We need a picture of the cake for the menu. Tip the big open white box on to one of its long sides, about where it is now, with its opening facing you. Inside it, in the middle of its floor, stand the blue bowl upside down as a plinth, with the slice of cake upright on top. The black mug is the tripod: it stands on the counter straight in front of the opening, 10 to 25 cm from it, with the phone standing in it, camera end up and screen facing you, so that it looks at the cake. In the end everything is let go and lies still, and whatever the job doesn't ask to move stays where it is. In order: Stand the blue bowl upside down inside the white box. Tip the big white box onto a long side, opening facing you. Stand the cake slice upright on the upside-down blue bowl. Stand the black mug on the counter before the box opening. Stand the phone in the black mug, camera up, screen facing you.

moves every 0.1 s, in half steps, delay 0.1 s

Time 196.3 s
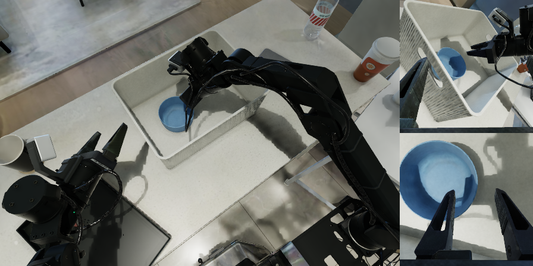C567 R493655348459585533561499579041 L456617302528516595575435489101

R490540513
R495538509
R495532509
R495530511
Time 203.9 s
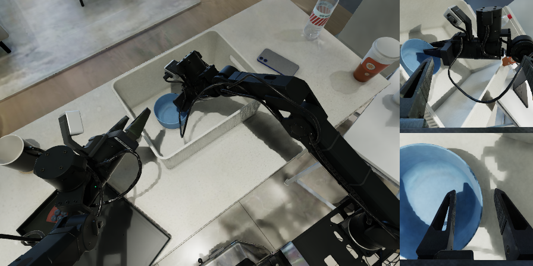C567 R486670354453581535562502579039 L468618312541515590568429482090

R500502500501500498461
R501504498499500497476
hold
R500504500
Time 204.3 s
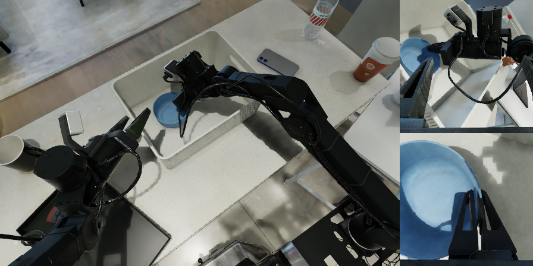C567 R485670354453581536562501579005 L468618312541515590568429482090

R500504500
R500504500
R501504498
hold
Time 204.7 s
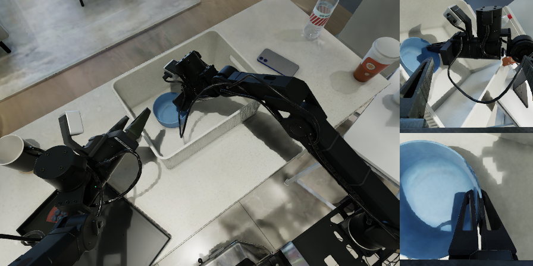C567 R485670354453581536562501579005 L468618312541515590568429482090

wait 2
R501478498499502509497 L504500505
R504456498498504518497 L508502510499502497500
R509432496498504527497 L512502515
R508408503500506535497 L516504517498504496500
R509418508501506529497 L515502514
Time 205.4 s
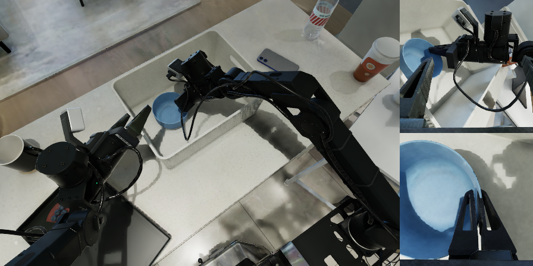C567 R486664352445576535562510578005 L469618314541515590566427482090

R511424505501506529497 L512502515499504497500
R513424498498508534497 L516502517499504497500
R514446500498506522497 L513502513
R514438504500506526497 L515502514498504499500
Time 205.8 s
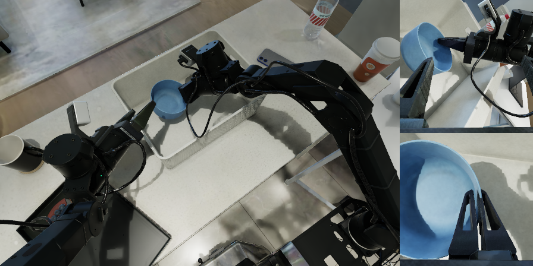C567 R488651352433565537563523574005 L471618317544515589565426481090

R512432503499506532497 L516502517498504496500
R514446504501504524497 L513500513
R516450505502504523497 L513502510499504497500
R514454504499504525497 L511502512
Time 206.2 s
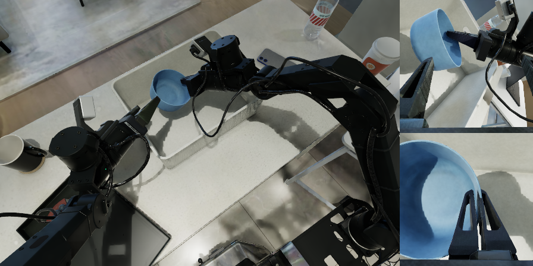C567 R489642352425553539561534572005 L474619319546515588563425481090

R515456502500506523497 L513502513498504499500
R511462505501504517497 L512502507
R509466501500502514497 L509500505
R510468504500502514497 L507500507499502497500
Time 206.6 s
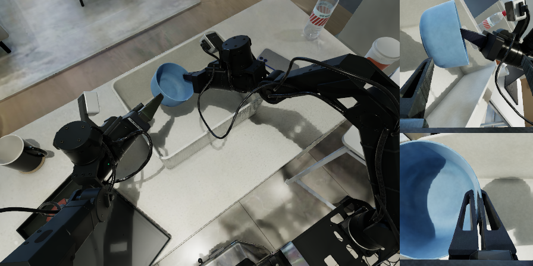C567 R491638352420544541559542569005 L475619321547516587562424480090

R510468504502502515497 L507502507
R510468504502502515497 L507502507
R508470503500502514497 L509500505
R508468503502502513497 L509500505501502498500
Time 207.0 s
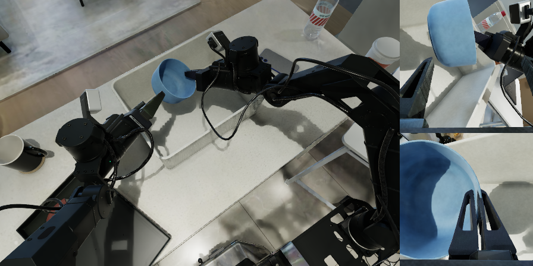C567 R492635352417538542556547568005 L476619323548516586561423480090

R508470503503502511497 L507502504
R505476503502500508497 L503502502
R503482502
R502482504 L503498499
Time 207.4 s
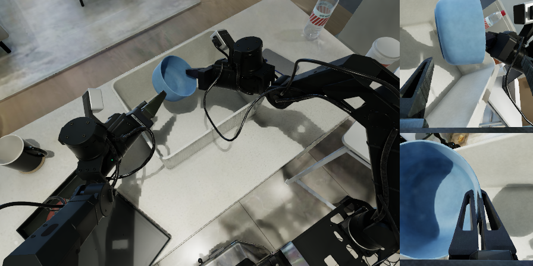C567 R493633352416534543554550568005 L477620323548516586560423480090

R502482504 L503496499
R502484504
R502486504
R502492501
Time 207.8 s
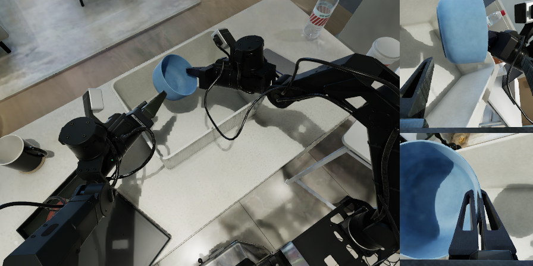C567 R494632352416533543554550568005 L477620323549516586560423480090

R500496500
hold
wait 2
L506504513498502499494
L511510523499502497494
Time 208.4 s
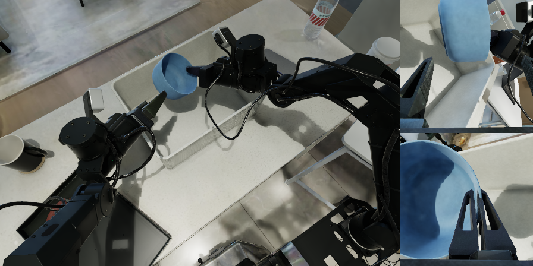C567 R494631353416532543554550568005 L477620324549515586560423480089

L518518532499502497492
L519526533498502499495
L516522531499500497500
L507512519
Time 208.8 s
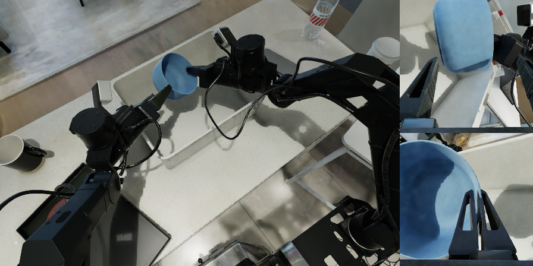C567 R494631353416532543554550568005 L481621329551514585558422478080

L505510515
L504510517
L507510516
L506514513498502499500
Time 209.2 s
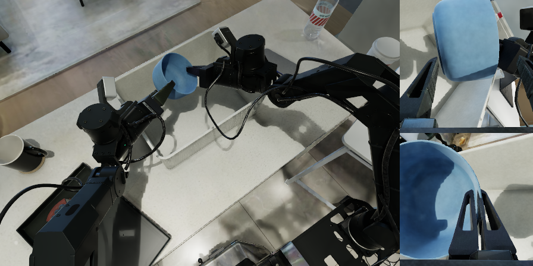C567 R494631353416532543554550568004 L482622333551513585558422477080

L508512514
L505512515
L506510513
L503508507498500499494
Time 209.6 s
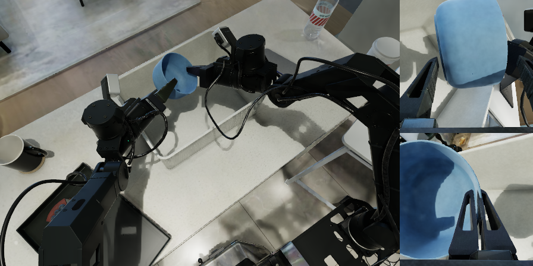C567 R494631353416532543554550568004 L483624335551512585557421477080

L501506503498500499494
L499506502498498499487
L500504500498498499487
L501504498500500500487
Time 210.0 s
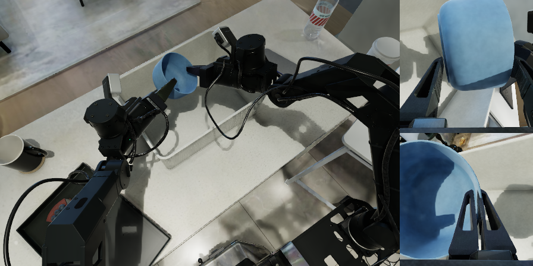C567 R494631353416532543554550568004 L483625336550513585557421478067

L504502498500502500487
L504500498500502500487
L504500498500502500494
L504500498500502500494
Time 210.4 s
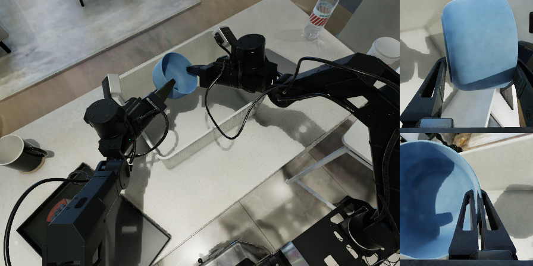C567 R494631353415532543553550568004 L483625336550513586557421479064

L503500499500502500494
L503500499500502500504
hold
hold
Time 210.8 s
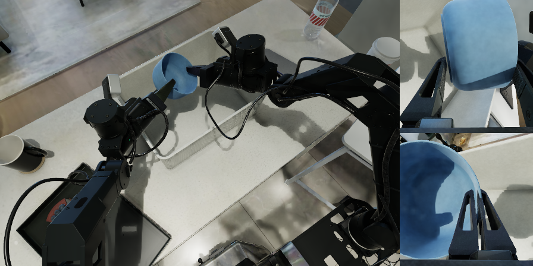C567 R494631353416532543554550568004 L483625336550513585557421479064

hold
R500500500500500500532
R500498500500500500532
R500498500500500500522 L496500502
R500500500500500500505 L486500503
L488500504
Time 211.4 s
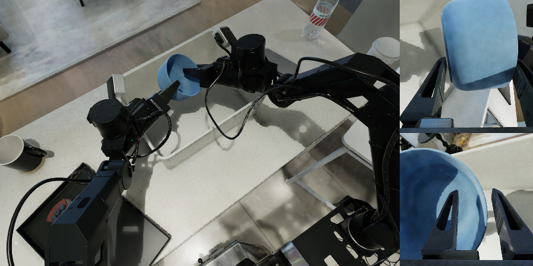C567 R494631353415532543553550568034 L485625335553513584556420477064

L492498502
L494500501
R510496495 L494500501
R522492490
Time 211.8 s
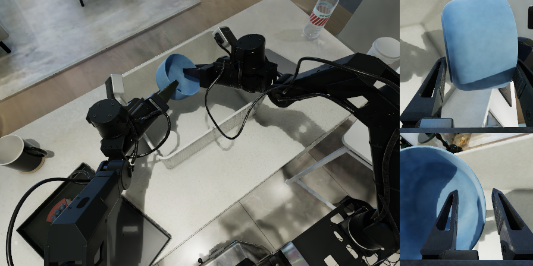C567 R494631352416532543553550568035 L485625336552513584556420478064

R536486484 L495498481501498510500
R546484483501502498500 L494496461502498520500
R543490491500502493500 L493486439503500525500
R536496499499502490500 L492482429504500531500
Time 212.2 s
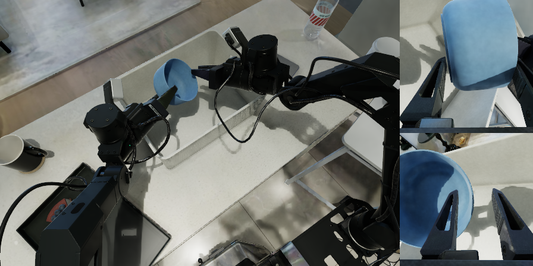C567 R500628350416533543554550567035 L483626331550518585564427477064

R525502501497500493500 L495486447502498523500
R522504506496500491500 L493490446501498522500
R525510513498502485500 L491494435503498530500
R519502514499502490500 L495492447502500520500
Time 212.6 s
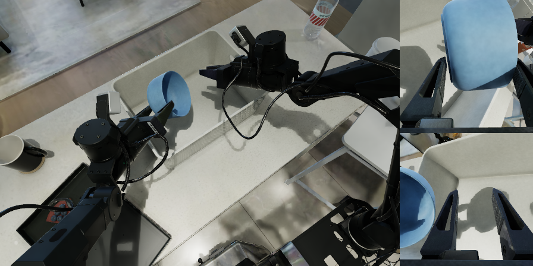C567 R505630350419540542558547566035 L480624320544525586578442477064

R518498516499502490500 L498486447502500520500
R523502516500502486500 L495490436503498530500
R518500513499502490500 L499492445501500522500
R519500514499502490500 L499490445502500520500
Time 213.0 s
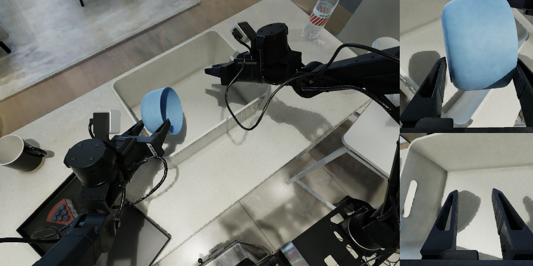C567 R509631352423547542562543565035 L478622309538531587588458477064

R523504516500502486500 L493494435503498530500
R521502515500504488500 L499494445501500522500
R518500516499504490500 L499488445503502521500
R523504516500502486500 L491492435503500530500
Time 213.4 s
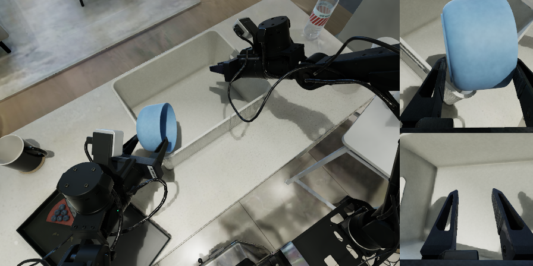C567 R512632355427554543566539564035 L477621298531536588594474477064

R518502516500502488500 L496494446501500522500
R519504514497502489500 L499490445503500521500
R523508516498502485500 L493494435503500530500
R518506516497502489500 L498494450502500520500
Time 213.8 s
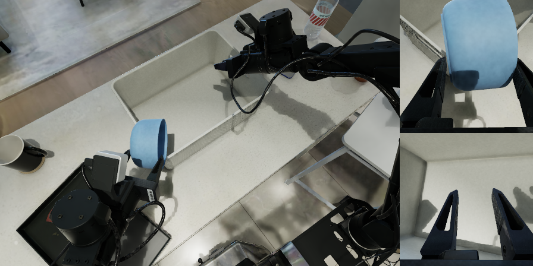C567 R516632357433560543570533564035 L475620287523539589597494477064

R520506517497502489500 L499492452503502521500
R526510519498502485500 L495500443503504533500
R530512521497504482500 L496502439502506534500
R530512521498504480500 L497502444502508534500
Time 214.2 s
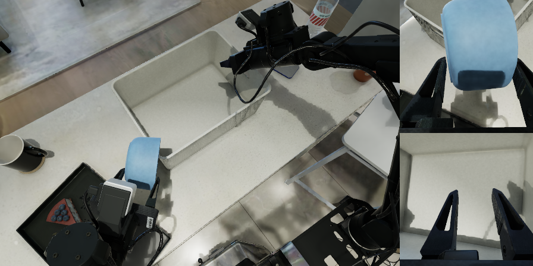C567 R520633360439567542573527562035 L473619277516542590596515476064

R529510522498502480500 L498508454502510534500
R529510522497502482500 L497510458503510533500
R529510522497504482500 L499516467502512532500
R530510521497504482500 L501518472501516533500
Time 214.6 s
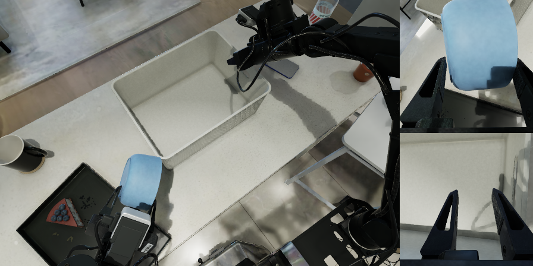C567 R526635364450575542577518561035 L472621268511543589587539470064

R528510520497502482500 L500520481501518533500
R529510522497502482500 L500522486502516532500
R529510522497502482500 L500524486500516531500
R530510521497502482500 L500526486499518532500
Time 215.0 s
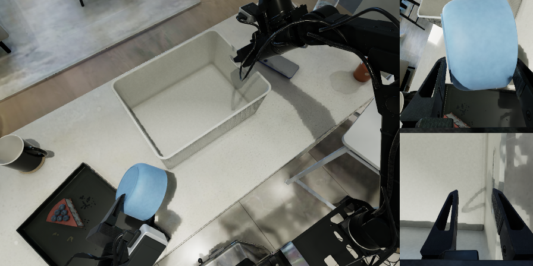C567 R531637367460582541580509560035 L472624264511545589570560461064

R518506513499502490500 L500528486499518532500
R507502507 L498528487499518532500
L500528486497518531500
L498526487497516531500
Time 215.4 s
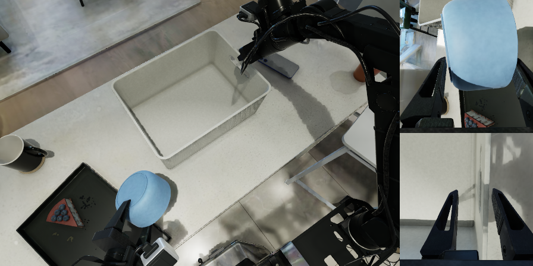C567 R534638369465585541581505559035 L472629261511548587547575453064

L498526487499516532500
L501528487500518531500
L501520491498510518500
L501518491498508515500
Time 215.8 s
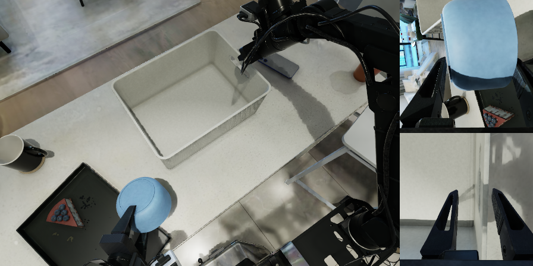C567 R534638369466585541581505559035 L472634259511551586523582448064

L501516491499512521500
L499518490499512521500
L498518492498510518500
L500516493498508518500
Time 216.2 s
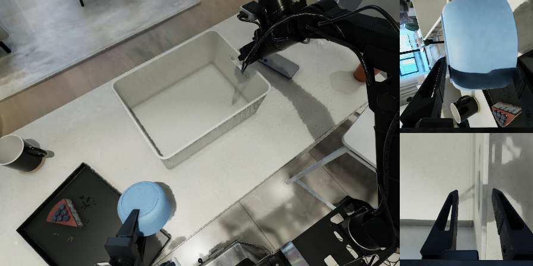C567 R534638370466585541581504559035 L471636257510552585507585447064

L500516493500508519500
L501514494500508514500
L503510495499506506500
L502506497
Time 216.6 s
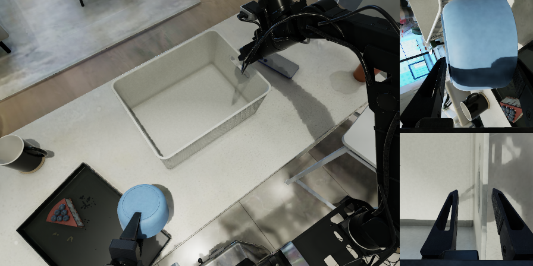C567 R534638370466585541581504559035 L471639256508553584495585447064

hold
hold
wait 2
R496520507498500499500
R492540514497500498500
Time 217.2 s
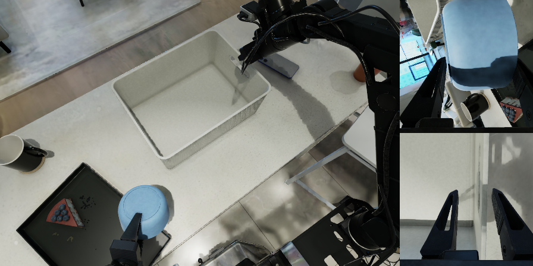C567 R534638370466585541581504559035 L471639256509553584494585447064

R487560520495500497500
R486562522495500497500
R489542517
R489530514
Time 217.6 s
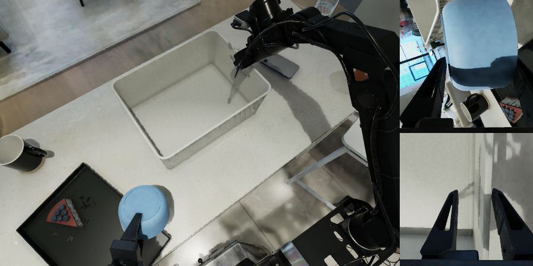C567 R532649373468587538581505559035 L471639256509553584494585447064

R489526514
R487522513
R491518506
R492516505
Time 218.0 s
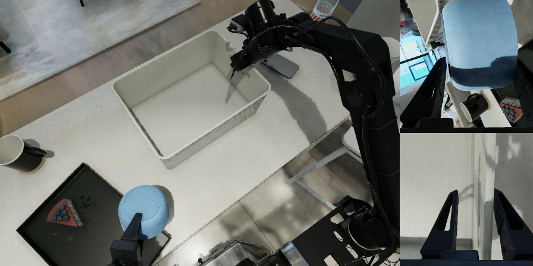C567 R531653375468587538581504559035 L471639256509553584494585447064

R491512506
R490514508
R491516506
R492516505
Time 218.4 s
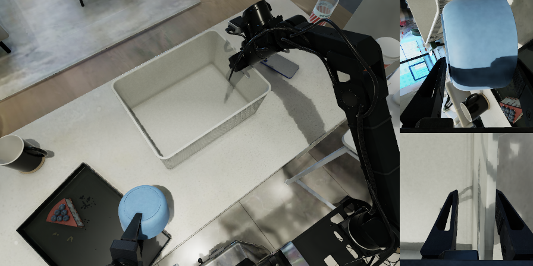C567 R530656377468586538581504559035 L471639256509553584494585447064

R492514505
R492510505
R494504501500500500465
R496504500498500499465
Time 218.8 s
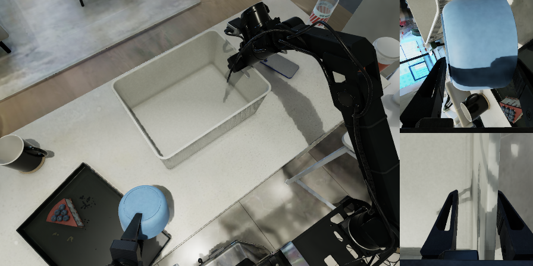C567 R530657378468586539581504558028 L471639256509553584494585447064

R495504497498500499480
R495504497500498500494
R495504497500498500494
R495504497500500500494
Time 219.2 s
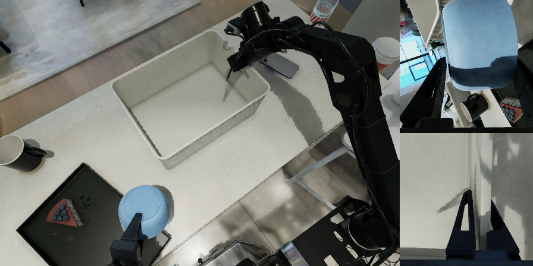C567 R530657378468586539581504558008 L471639256509553584494585447064

R495504497
R497502498
R497502498
R498502499
R498502499
R498502499
hold
R497482498505500508494
R494462499509500515494
R492434497513500525494
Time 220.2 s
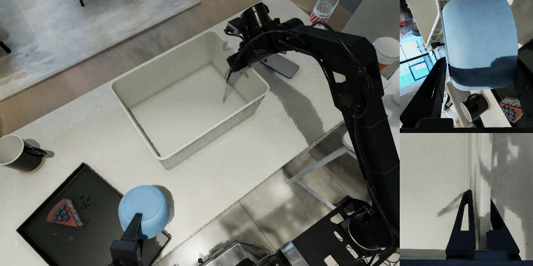C567 R529657378466585540581505558008 L471639256509553584494585447064

R488408500517500534494
R484394507523502538494
R480382513531504541493
R478384520537504539493
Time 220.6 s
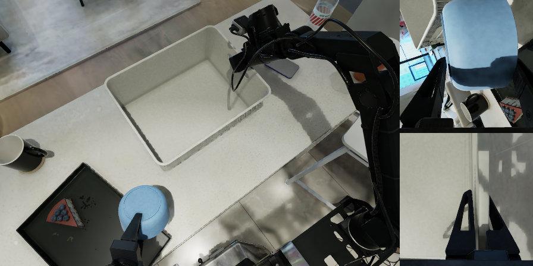C567 R527650376456576547581510558008 L471639256509553584494585447064

R478394517536502537494
R477408514536502534493
R475412513537502535493
R474412515539504536494
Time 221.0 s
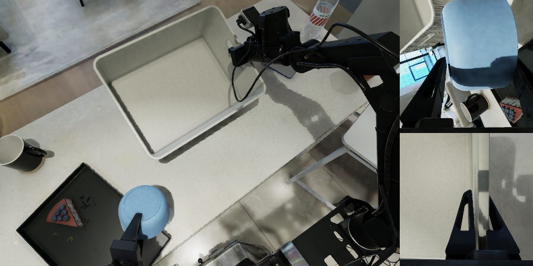C567 R524641379447557563580511558008 L471639256509553584494585447064

R475412517540504534493
R476416520540504534493
R473424521539502536492
R475436522539502536492
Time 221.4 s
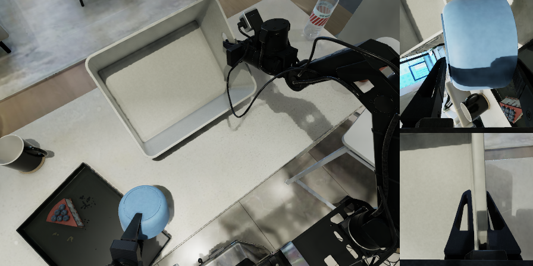C567 R520635381442534574580510559009 L471639256509553584494585447064

R477444521539504536492
R484452523537504532492
R488460523534502526492
R494462522530502521492
